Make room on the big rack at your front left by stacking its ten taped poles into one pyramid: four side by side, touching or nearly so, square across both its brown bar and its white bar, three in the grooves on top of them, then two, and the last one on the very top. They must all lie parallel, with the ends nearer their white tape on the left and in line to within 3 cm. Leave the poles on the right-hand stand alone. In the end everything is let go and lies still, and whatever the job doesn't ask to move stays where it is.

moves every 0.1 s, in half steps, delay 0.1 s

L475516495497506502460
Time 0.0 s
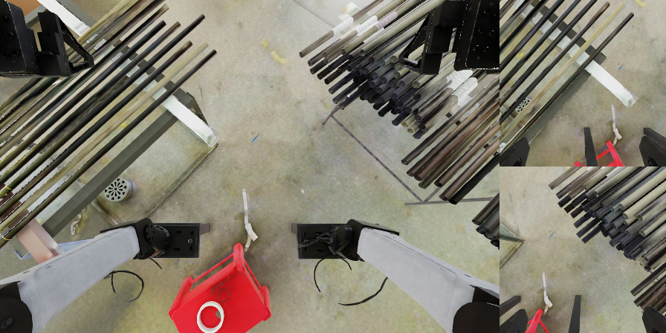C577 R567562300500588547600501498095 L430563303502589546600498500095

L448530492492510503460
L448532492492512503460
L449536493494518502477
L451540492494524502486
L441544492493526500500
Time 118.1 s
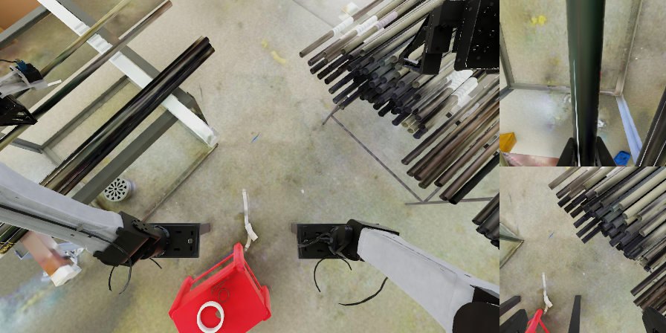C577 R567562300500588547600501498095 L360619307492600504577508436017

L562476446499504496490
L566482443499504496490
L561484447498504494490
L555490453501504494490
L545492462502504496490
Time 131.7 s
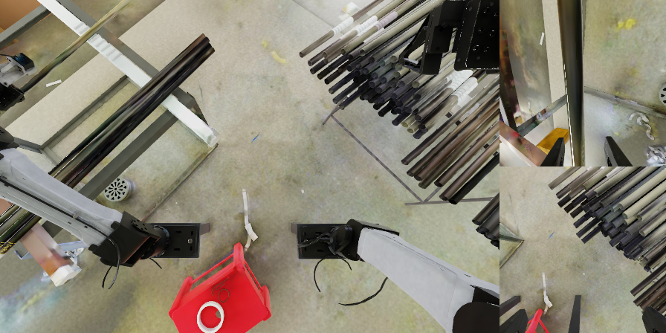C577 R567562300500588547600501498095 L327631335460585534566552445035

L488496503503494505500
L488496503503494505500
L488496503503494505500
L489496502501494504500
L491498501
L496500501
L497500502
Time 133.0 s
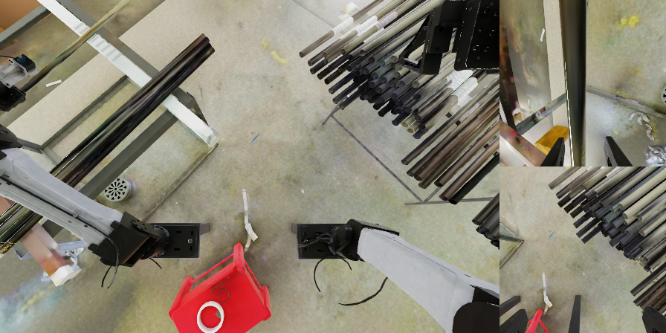C577 R567562300500588547600501498095 L325634336459585533566553447035

L480510516
L486506512
L490500507501500502464
L492492506502500503464
L502502499499500498484
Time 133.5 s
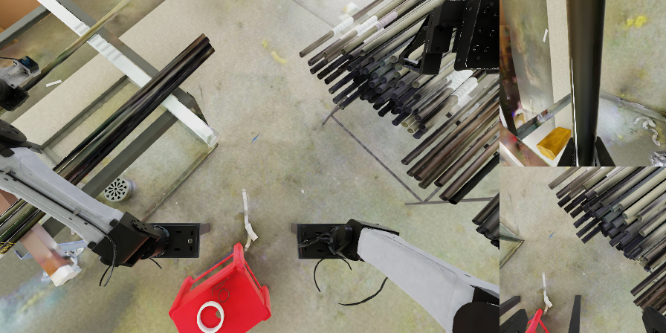C577 R567562300500588547600501498095 L322637339457583535565555448017

L502506496498500497484
L503504498499500498484
L502482499
L500458500
L500432500
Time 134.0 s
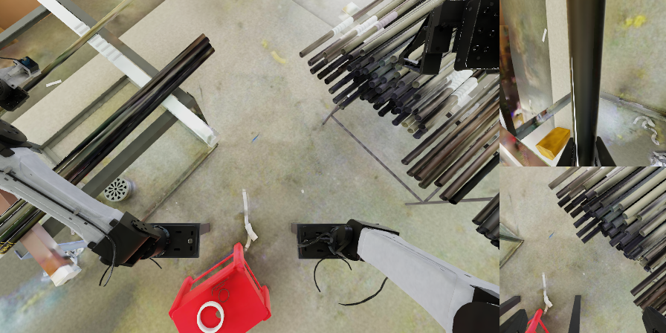C577 R567562300500588547600501498095 L322637339458584534566554448017

L498406501
L515392487494502492490
L536390468485502481490
L560414450480502477490
L582460432476504472490
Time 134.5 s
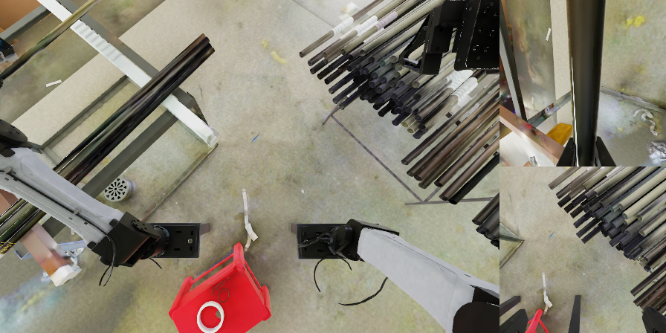C577 R567562300500588547600501498095 L322619338458585533566553447017

L599504418472504466490
L594484424478504474490
L579448439490504485490
L572432446494504492490
L572432449497504492490
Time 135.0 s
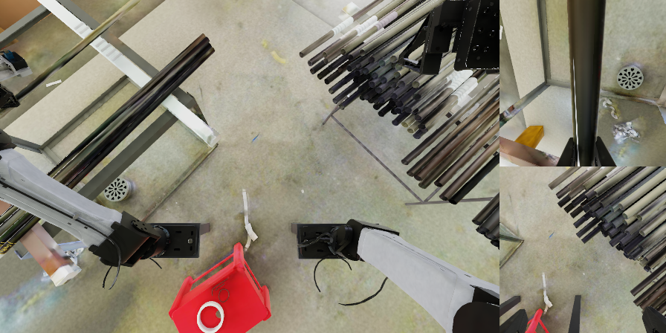C577 R567562300500588547600501498095 L338623323477596516575529440017

L572446449496506491490
L576460448494506487490
L579466446494506487490
L581466445494506487490
L581464445495506489490
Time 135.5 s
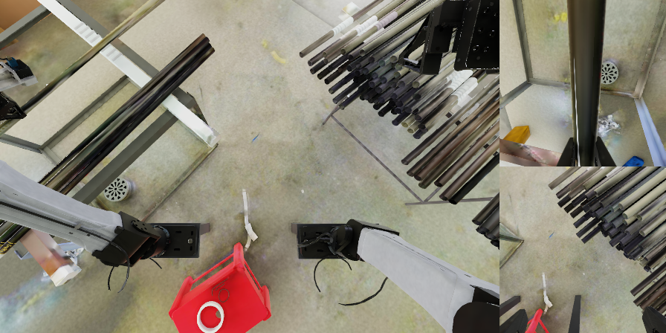C577 R567562300500588547600501498095 L351620312484598510576519438017

L579464449495506489490
L581468448495506489490
L581474448494506487490
L584480443494506487490
L584482443494506487490
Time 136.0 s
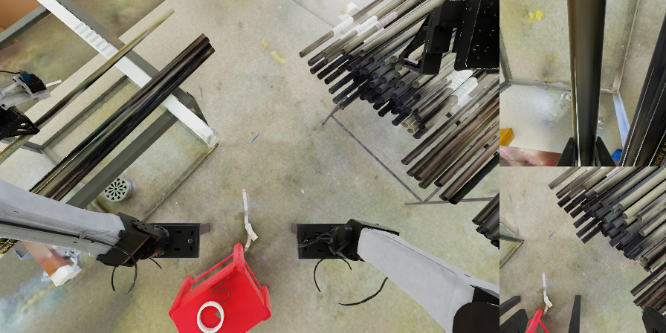C577 R567562300500588547600501498095 L364619300490599504577510438017

L582484447494506487490
L572484456495506489490
L563488465498506489490
L556492469498506489490
L549490476499506491490
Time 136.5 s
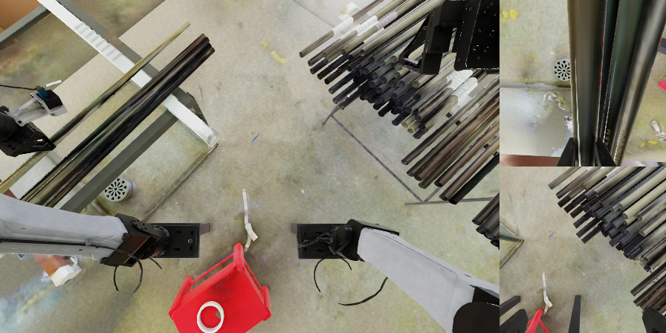C577 R567562300500588547600501498095 L375620290497600499578502437017

L539486483500506493490
L532490490501506494490
L529492493502506496490
L527496494502506496490
L525496498503506498490
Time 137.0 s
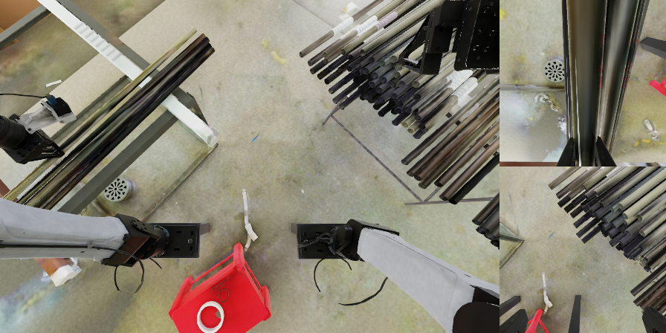C577 R567562300500588547600501498095 L379622287500600496578498437017

L523494499503506498490
L522494500503506498490
L520488501503506498490
L517484500503506498490
L517484500503506498490
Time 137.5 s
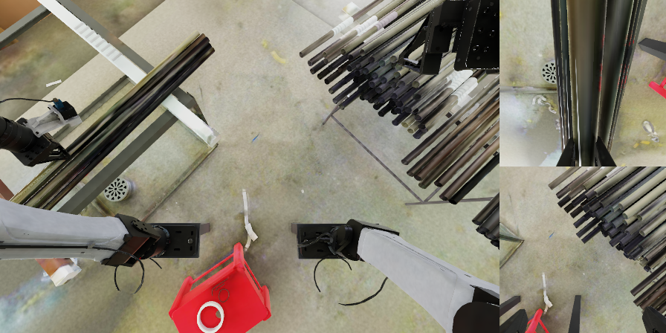C577 R567562300500588547600501498095 L381624286500600497578498437017

L517482500503506498490
L517482500503506498490
L518482498502506499490
L518482498502506499490
L518482498502506499490
L516482499501506497490
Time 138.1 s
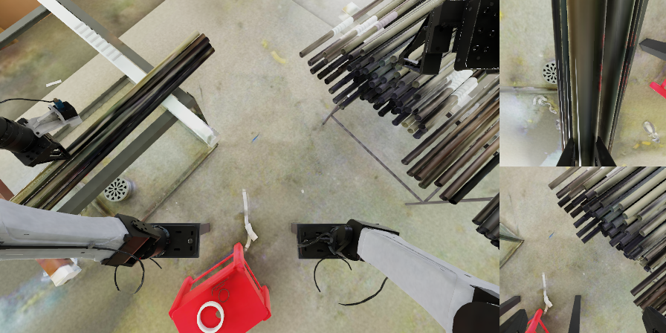C577 R567562300500588547600501498095 L381625286500600497578498437017

L516482499501506497490
L518482498501506497490
L519482499501506497490
L516482499501506497490
L516482499501506497490
L516482499501506497490
L518482498501506497490
L518482498501506497490
L516482499501506497490
L515484497
L513484498
L513484498
L513484498
L513484498
L513484498
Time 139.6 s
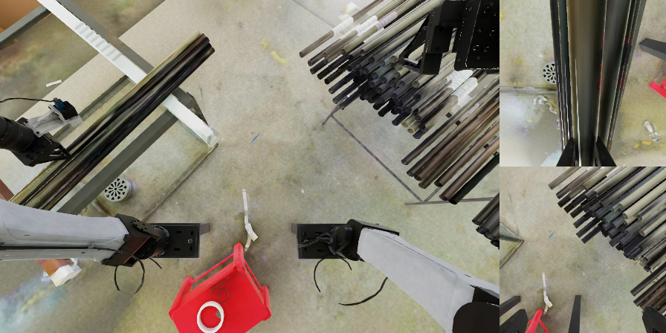C577 R567562300500588547600501498095 L381624286500600497577498437017

L512486499
L508490502
L504496502
hold
L498498504
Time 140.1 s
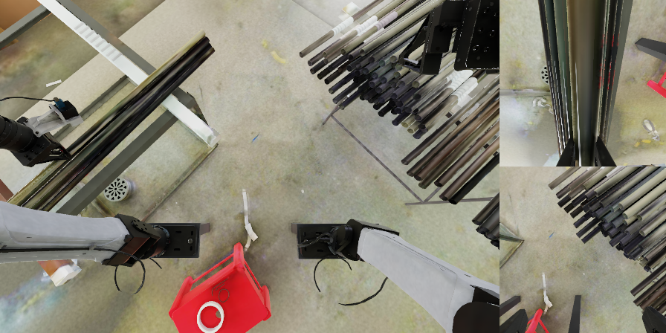C577 R567562300500588547600501498095 L383623286501600497576497435017

L498498504
L498504504
L498510504
L497516502
L497518502
L498520501
L498522504
L497520502
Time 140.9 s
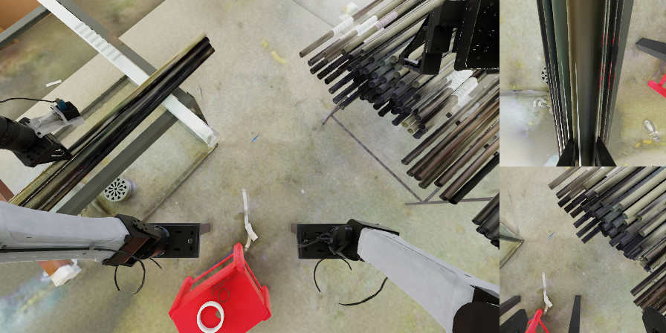C577 R567562300500588547600501498095 L383624286501600497575497434017

L497516502
L498516501
L498514501
L498514501
L498514501
L498514501
L498514501
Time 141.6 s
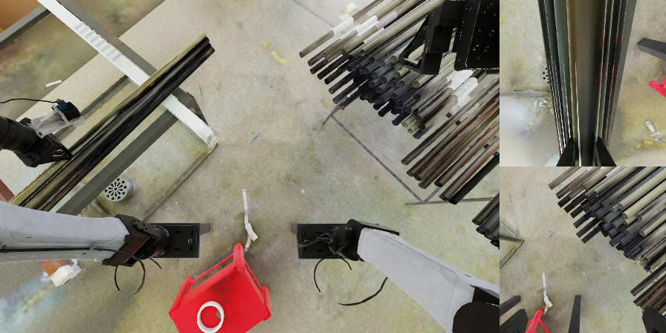C577 R567562300500588547600501498095 L383624286500600498575498434017

L500514500
L500512500
L502510499
L500508500
L502508499
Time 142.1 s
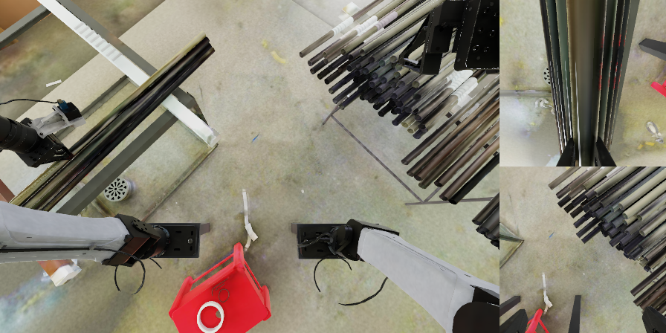C577 R567562300500588547600501498095 L383625286500600498575499434017

L502508499
L502508499
L502508499
L502508499
L502508499
L502506499
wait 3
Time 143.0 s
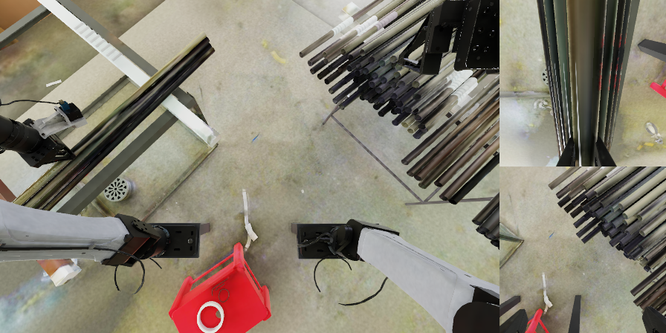C577 R567562300500588547600501498095 L383626286501600498575498434017

L499500498500498500514
L499500498500498500509
L499500498500498500507
hold
hold
hold
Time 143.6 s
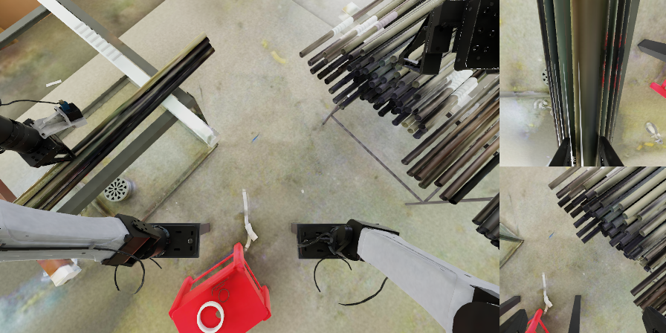C577 R567562300500588547600501498095 L383626286501600498576498434026

hold
L500478500500500500510
L500456500500500500510
L500430500500500500506
L497408502
L507386493502500503540
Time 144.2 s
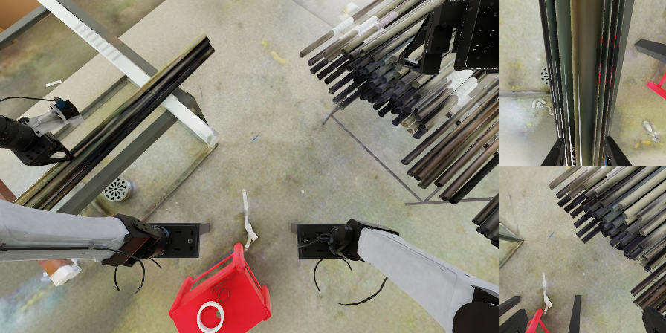C577 R567562300500588547600501498095 L382620287502600497576497435035

L519370482501500502540
L540368466500500500540
L552376452499500498520
L564396442496500498511
L568410440
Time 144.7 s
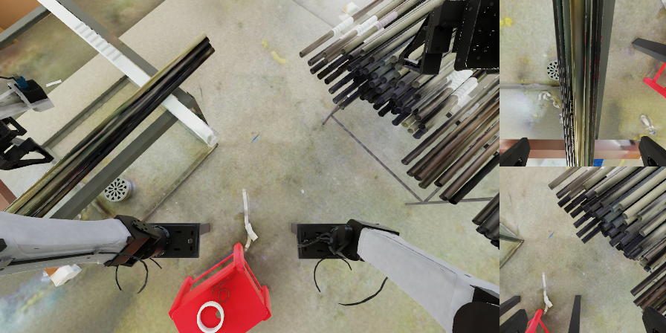C577 R567562300500588547600501498095 L386601284500600499576500435094

L548438457
L529458475
L512476489
L507482496
L503482498
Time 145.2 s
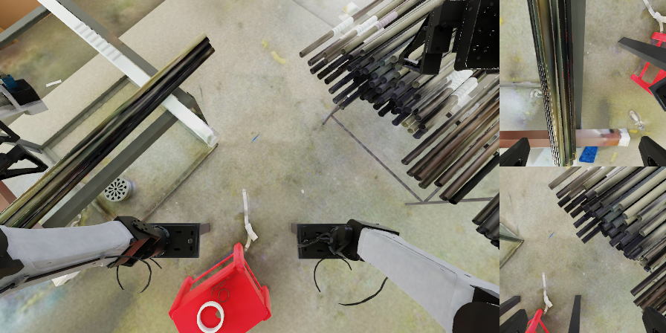C577 R567562300500588547600501498095 L393594277502600497576496435094

L502482499
L502482499
L502482499
L502482499
L502482499
L500482500
L500486500
L499490498
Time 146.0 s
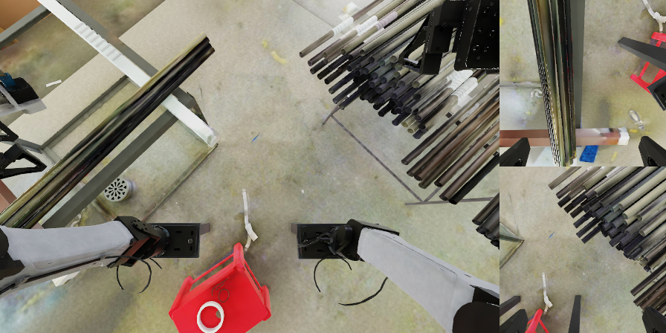C577 R567562300500588547600501498095 L393592277502600497576497435094

L499496498
L499496498
L499496498
L499496498
L499496498
L499496498
L499496498
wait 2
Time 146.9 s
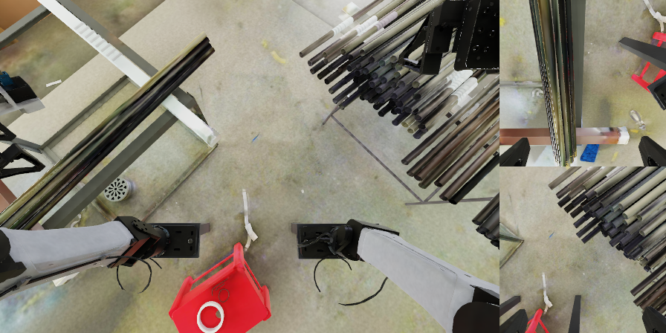C577 R567562300500588547600501498095 L393592277501600498576498435094

hold
hold
hold
hold
hold
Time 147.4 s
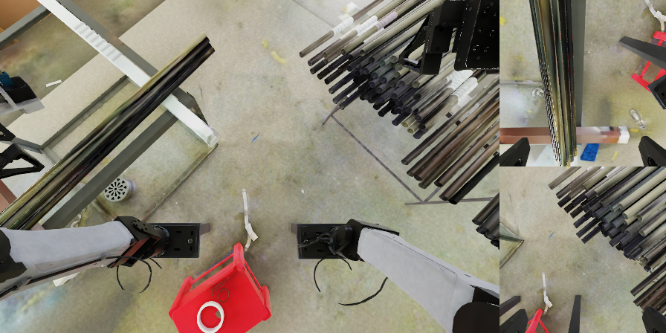C577 R567562300500588547600501498095 L393592277501600498576498435094

hold
hold
hold
hold
hold
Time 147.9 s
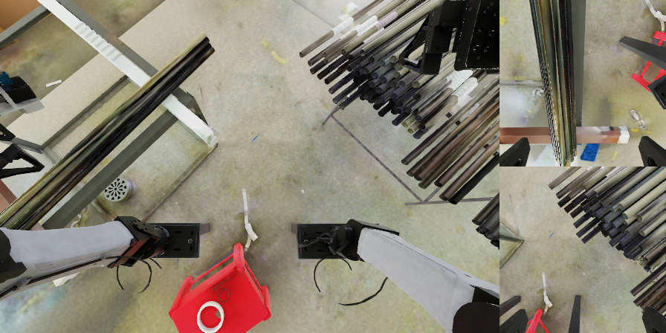C577 R567562300500588547600501498095 L393592277501600498576498435094

hold
hold
hold
hold
hold
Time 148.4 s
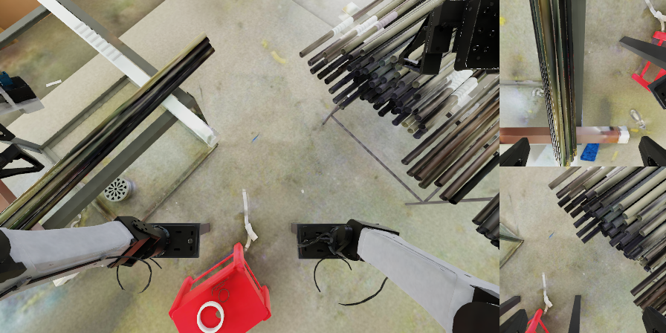C577 R567562300500588547600501498095 L393592277501600498576498435094

done
